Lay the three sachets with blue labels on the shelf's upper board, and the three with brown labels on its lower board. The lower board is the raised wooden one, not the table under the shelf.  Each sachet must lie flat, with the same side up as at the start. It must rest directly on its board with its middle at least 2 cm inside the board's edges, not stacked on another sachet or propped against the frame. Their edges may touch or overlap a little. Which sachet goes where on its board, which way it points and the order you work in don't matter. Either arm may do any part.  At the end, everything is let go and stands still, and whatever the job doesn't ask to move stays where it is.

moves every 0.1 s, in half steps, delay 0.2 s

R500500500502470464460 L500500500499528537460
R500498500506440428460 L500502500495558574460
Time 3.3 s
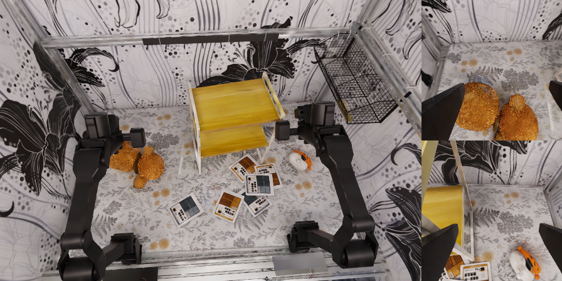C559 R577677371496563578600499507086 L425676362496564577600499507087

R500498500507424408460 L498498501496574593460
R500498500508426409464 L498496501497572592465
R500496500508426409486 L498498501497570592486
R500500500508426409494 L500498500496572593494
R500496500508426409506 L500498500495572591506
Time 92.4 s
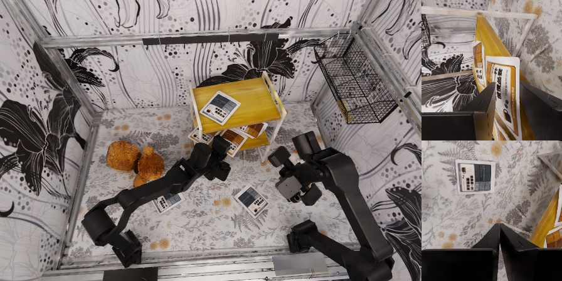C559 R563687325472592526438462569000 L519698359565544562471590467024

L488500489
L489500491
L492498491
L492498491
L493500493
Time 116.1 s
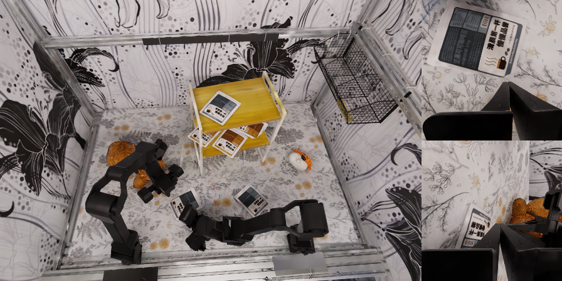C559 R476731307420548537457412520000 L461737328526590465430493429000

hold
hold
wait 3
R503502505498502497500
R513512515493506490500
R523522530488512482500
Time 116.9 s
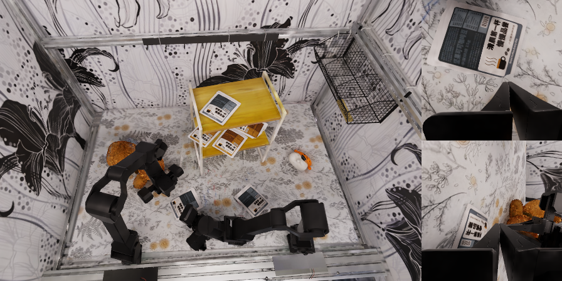C559 R476731307420547536457412520000 L461737328526590466430493429000

R533528538483516475500
R538524537483518475500
R536520531485516479500
R526512521490510485500
R510504508497504495500
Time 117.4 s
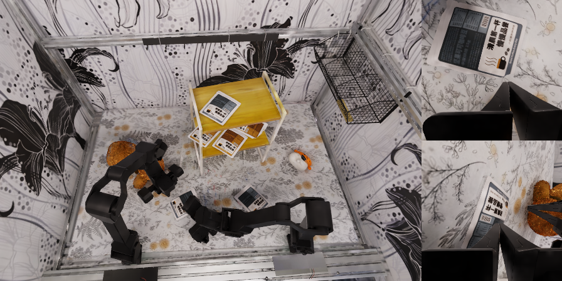C559 R485737315435565539445424536000 L461737328526590466430493429000

hold
hold
hold
hold
hold
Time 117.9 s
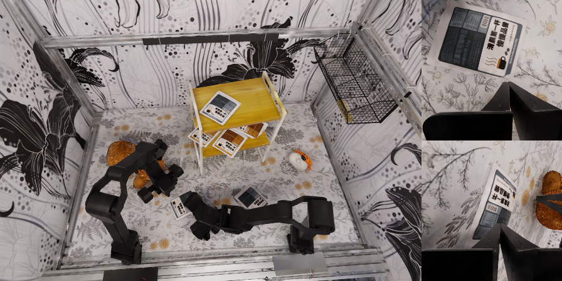C559 R486738315437567539444426538000 L461737328526590466430493429000

hold
R501506502499502498540 L508508502500494500500
R500510500499500498540 L516516501500490500500
R499508503498500501540 L517516500500488500500
R499508503500500500526 L516516501499490498500
R500508500500500500509 L514514500499492498500
R500508500500500500505 L512514499500492500500
R500506500 L512512499500492500500
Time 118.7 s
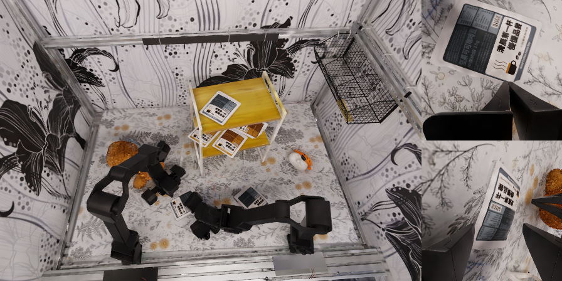C559 R486740316438568539444427539057 L464741329529590468436494424000

R500504500 L507508500
R498502501 L505510497
R498504501 L502512496
R497504502 L501512497
R495502503 L502508499
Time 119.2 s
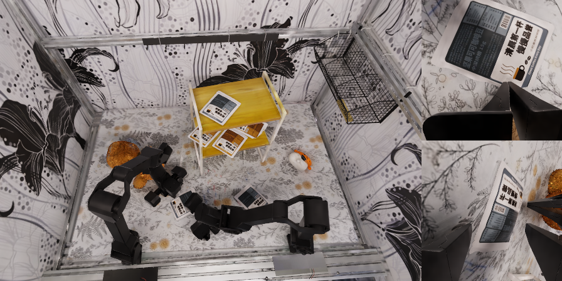C559 R486741316438568539444427539057 L466743328530590469438494422000

R493500505 L499506498
R493500505 L501506497
R495502503 L501506497
R493500505 L499504496
R493502505
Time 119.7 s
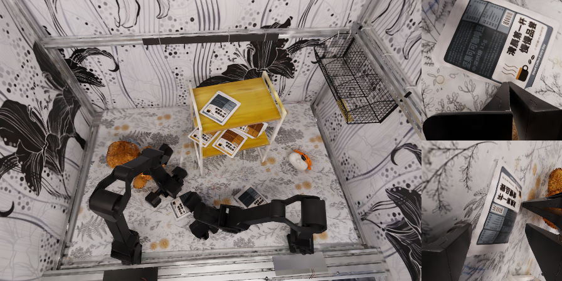C559 R485741317438568539445426539057 L466744328531590469438494421000

R492500506
R492500506 L499504498
R492500506 L499504498
R490502507
R500500500500500500500 L500500500
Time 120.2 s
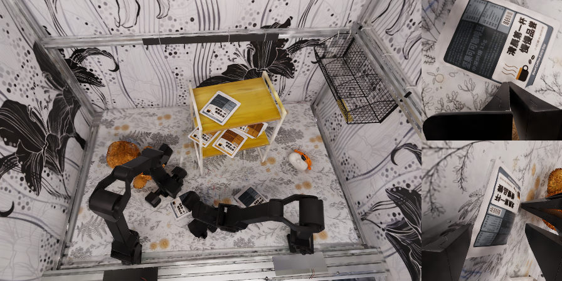C559 R484741317438568539445427539056 L466744329530590470439494421000

R500500500
R503504501
R502504499
hold
R504502495
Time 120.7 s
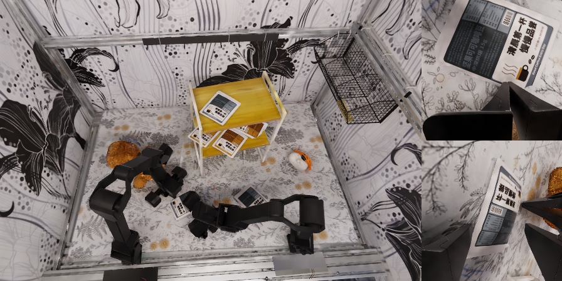C559 R484741317438568539445427540056 L466744329530590469439494421000

R505498494
R496502488499502496500
R484502484497502495500
R477498484498504497500 L502500499
R478502486498502497500
R484502491
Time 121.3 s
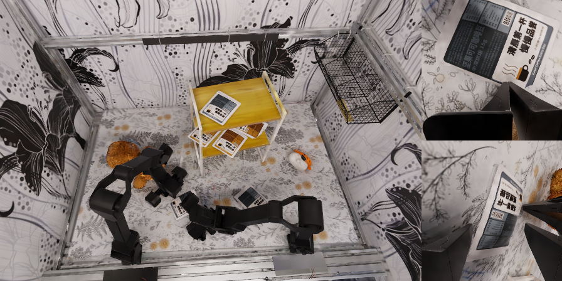C559 R483742315441570540443428541055 L466744329530590469439494421000

R487498492499502498500
R486500490
R483500490497502499500
R487502492496502498500
R487500492 L500502500
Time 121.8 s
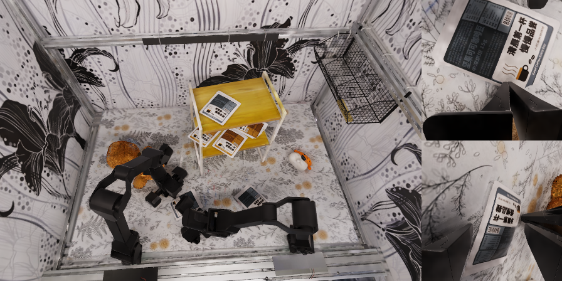C559 R479742313443571540443430543055 L466744328530590469438494421000

R489500491499502498500
R490500492
R491500494
R494502495
R493500497
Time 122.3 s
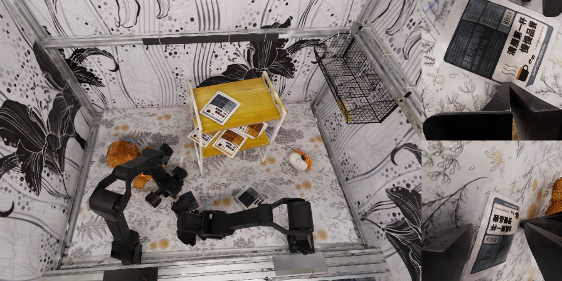C559 R477742311444572541443431545055 L466744328530590469438494421000

R497504499 L499504498
R497502502
R498504504
R498504504
R498504504
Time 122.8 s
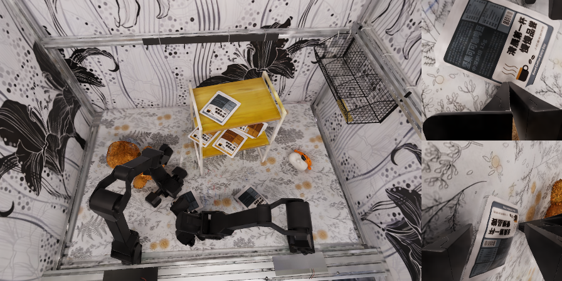C559 R476742311444572541443431545055 L466744328531590469438494421000

R498504504
R497504507
R497504507
R497504507
R498504508
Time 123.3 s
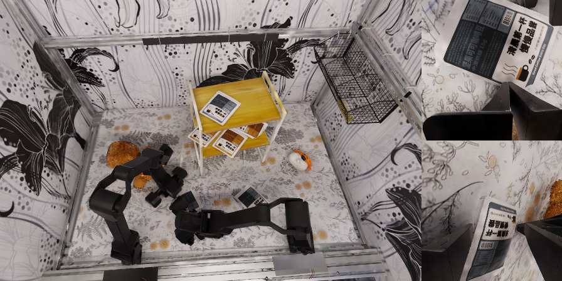C559 R475742312444572540443431545055 L466744328531590469438494421000

R498504508
R497504509
R500500500500500500500 L500500500
R500500500
R501498494
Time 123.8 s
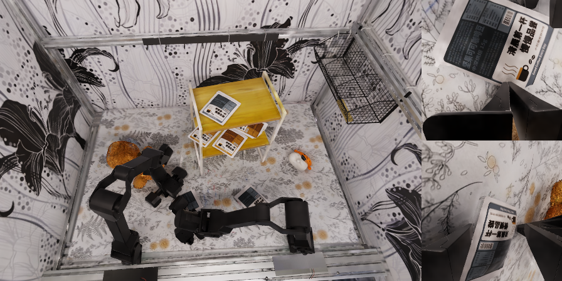C559 R475742312444573539443431545055 L466744328531590469438494421000

R505502494
R505504497
R503502498
hold
R502500499503500505500
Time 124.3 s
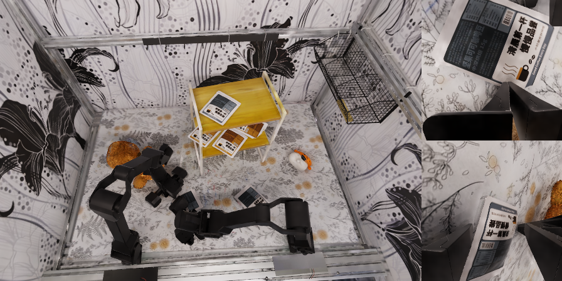C559 R475742312444573540443431545055 L466744328531590469438494421000

R503500501506500508500
R502498499507498510500
R500498500506496508500
R500496500505496507500
R499496498506498505500
R498494501506498505500
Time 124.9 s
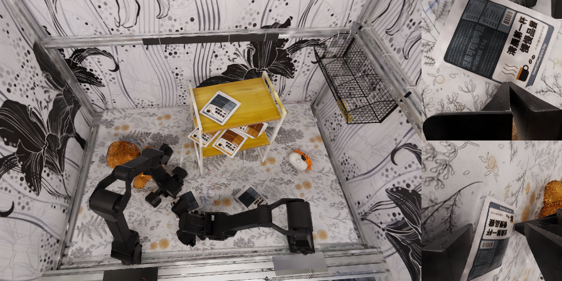C559 R475741312439567542447426541055 L466744328531590469438494421000

R498494501505498507500
R498492504503498505500
R496492505503498505500
R496494505
R496494508
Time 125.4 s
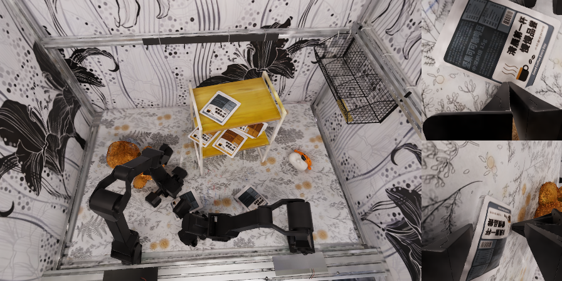C559 R475741312436564543448423537055 L466744328531590469438494421000

R494494509
R494494509
R495494506
R496494505
R498496504
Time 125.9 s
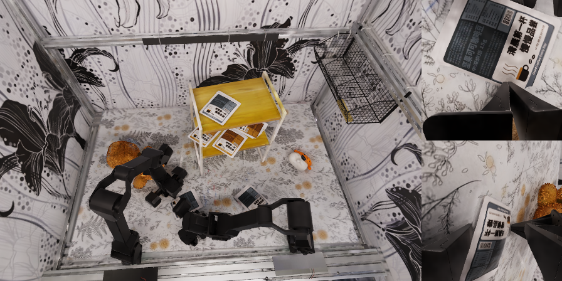C559 R475741312435563542448423537056 L466744329530590469438494421000

R498496504
R495494503
R495494503
R499496503
R498496501
R498496501
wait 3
R502498499
R502494496501500502500
R502494496502500503500
R503494493
R501494494502498503500
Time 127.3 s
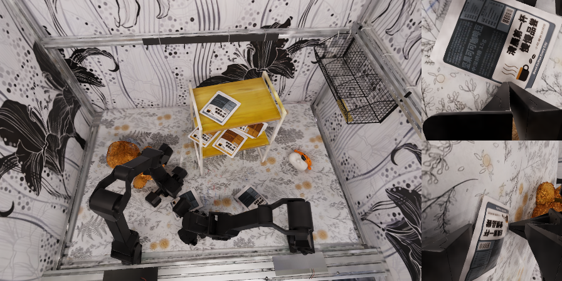C559 R475740313435562543450422536056 L466744329531590469438494421000

R502494496
R502498496
hold
hold
R501504497
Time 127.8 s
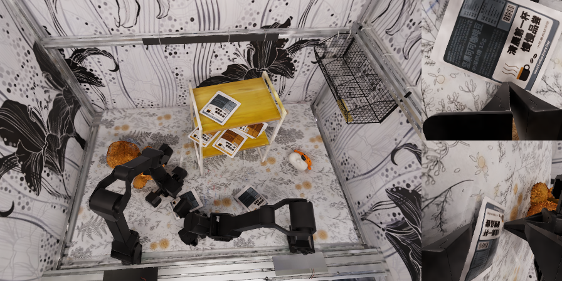C559 R475738312433560544451420535056 L466744329531590469438494421000

hold
R500500500502498503500
R500498500503496505500
R499496503505496507500
R497498502505496507500
R498500504503498505500
R497500507
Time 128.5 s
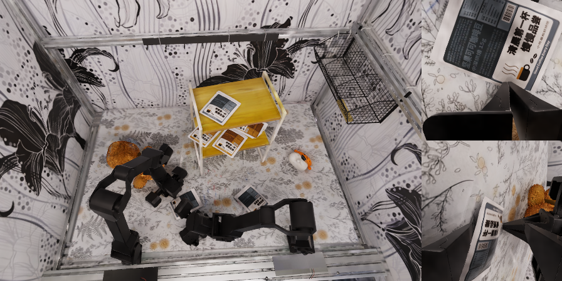C559 R474738312430557543453418532056 L466744329531590469438494421000

R497500507
R497502507
R498500504
R499500506
R498500504
